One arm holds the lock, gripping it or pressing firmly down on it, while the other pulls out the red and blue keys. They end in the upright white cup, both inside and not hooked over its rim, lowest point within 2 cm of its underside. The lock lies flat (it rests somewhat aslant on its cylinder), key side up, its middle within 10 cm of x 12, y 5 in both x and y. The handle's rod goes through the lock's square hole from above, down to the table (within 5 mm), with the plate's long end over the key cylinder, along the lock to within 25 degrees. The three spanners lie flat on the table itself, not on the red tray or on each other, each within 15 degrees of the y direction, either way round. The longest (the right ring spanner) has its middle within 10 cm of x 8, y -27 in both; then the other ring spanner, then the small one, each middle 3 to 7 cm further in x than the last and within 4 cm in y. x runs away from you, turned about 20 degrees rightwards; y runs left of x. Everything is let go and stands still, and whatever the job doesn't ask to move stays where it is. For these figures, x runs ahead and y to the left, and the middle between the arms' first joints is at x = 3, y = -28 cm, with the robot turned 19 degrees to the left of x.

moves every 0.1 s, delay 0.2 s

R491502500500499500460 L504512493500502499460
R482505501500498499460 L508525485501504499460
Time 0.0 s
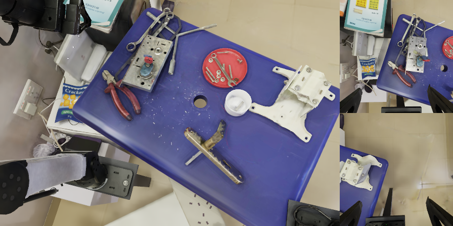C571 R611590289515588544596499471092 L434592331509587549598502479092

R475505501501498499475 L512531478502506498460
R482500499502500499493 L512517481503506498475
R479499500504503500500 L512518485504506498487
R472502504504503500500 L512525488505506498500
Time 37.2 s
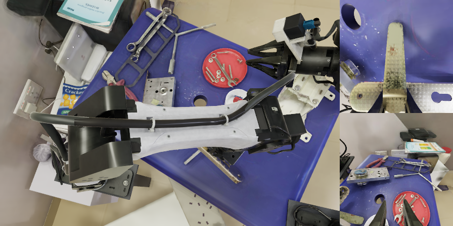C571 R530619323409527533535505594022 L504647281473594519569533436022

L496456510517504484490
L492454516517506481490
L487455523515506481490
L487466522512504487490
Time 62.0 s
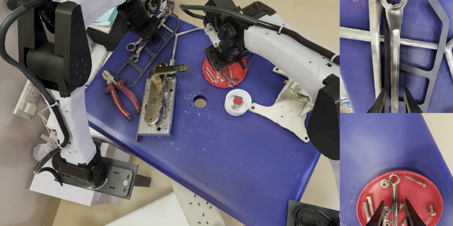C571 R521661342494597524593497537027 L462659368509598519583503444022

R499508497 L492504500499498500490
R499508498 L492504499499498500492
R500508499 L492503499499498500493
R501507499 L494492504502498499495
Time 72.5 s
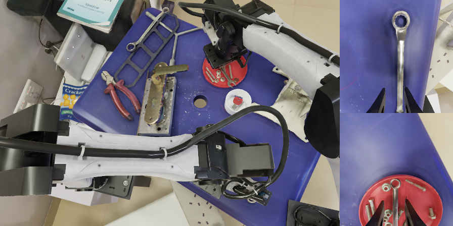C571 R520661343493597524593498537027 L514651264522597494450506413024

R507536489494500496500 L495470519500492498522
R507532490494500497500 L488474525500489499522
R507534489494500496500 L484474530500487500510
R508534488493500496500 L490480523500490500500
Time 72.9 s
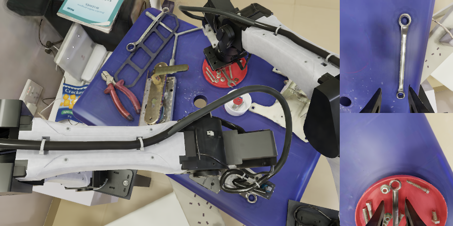C571 R520663343493597524593498537027 L511640269522597495456505410045

R508534487493500496494 L490482524500490499500
R508535487493500496494 L485483527500488501500
R509535487493500496488 L480480532500487501500
R510535486493500495488 L488483525501490499500
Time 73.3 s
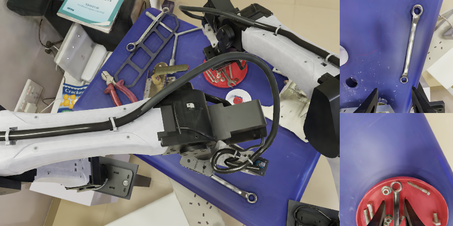C571 R520663343492597524593499537022 L505632277522598497466505406045

R511535486492500495490 L487486527501489500500
R512535485492500494493 L482488530500488501500
R513535486493500493495 L478486536500486501500
R513534486493500493495 L485489527501490500500
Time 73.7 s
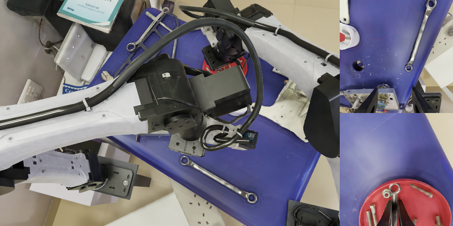C571 R519663343490596524593500538008 L499626285522598500479505402045

R513534486493500493495 L485491527501490500500
R513534486493500493504 L481493530500488502500
R513534486493500493500 L477492537500486502500
R513534486493500493500 L484493529501490501500
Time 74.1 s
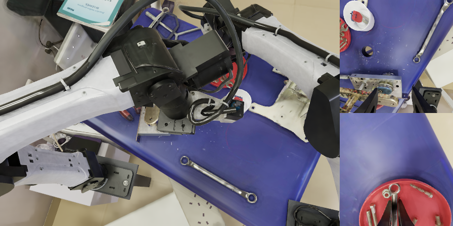C571 R519663343490596525593500538008 L492622294521598503492504400045

R511525489494500494500 L484499529500490502500
R509517492496500495500 L481504532498489504500
R507509496498500496500 L478507539497486505500
R507508497498501497500 L485509530497490505500
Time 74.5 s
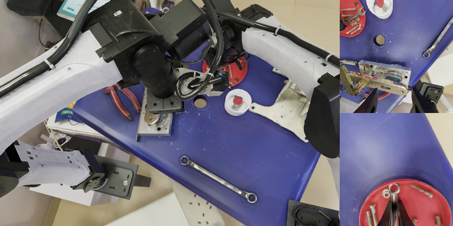C571 R519663343490596525593500538008 L487620303520598506504505400045

R506504498499501497500 L484509529497490505500
R505499499 L480506532497488504500
R505495500500500498500 L476505540498486503500
R503495502 L482507530498490503500
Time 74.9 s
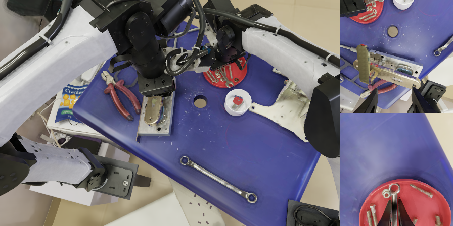C571 R519663343490596524593500538008 L480619312517598507517504402045

R502489504 L482509529497490504500
R501484505502500500500 L479509532497488504500
R499478508504501500500 L475510539497485503500
R498480509505501501500 L481510528497489503500
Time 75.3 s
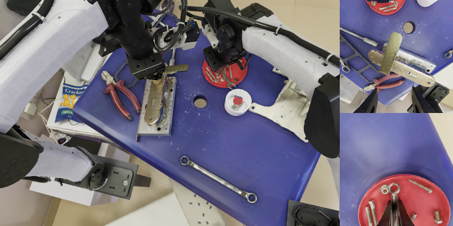C571 R520662342492597522593499538008 L474619322516598509531504405045

R496472505504500501500 L481512528497489503500
R495464498502499500500 L479513533498488503500
R492454498503498501500 L475515540498484503500
R491460501505498502500 L480515531498487503500
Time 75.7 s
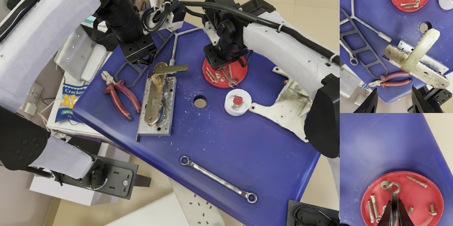C571 R521658341493598520593499538008 L467619332514598511544503410045

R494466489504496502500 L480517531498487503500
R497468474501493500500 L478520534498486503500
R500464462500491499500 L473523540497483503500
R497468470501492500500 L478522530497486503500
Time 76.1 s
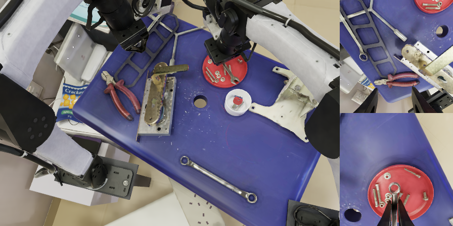C571 R521652340493598520592499538007 L462621340513598512554503416045

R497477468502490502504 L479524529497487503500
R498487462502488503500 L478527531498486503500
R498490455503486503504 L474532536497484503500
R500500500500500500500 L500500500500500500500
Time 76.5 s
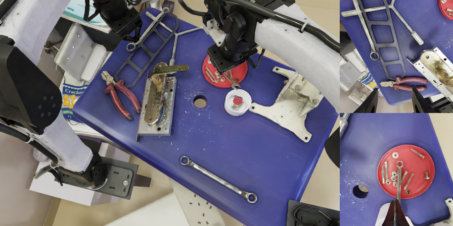C571 R522646330493598518589498545000 L456625349511599513564503423045

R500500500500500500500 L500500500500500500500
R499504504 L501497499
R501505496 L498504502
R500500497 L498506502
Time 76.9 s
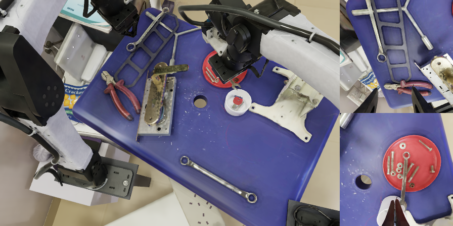C571 R522645325492598518587497550000 L454626353510598514568504427045

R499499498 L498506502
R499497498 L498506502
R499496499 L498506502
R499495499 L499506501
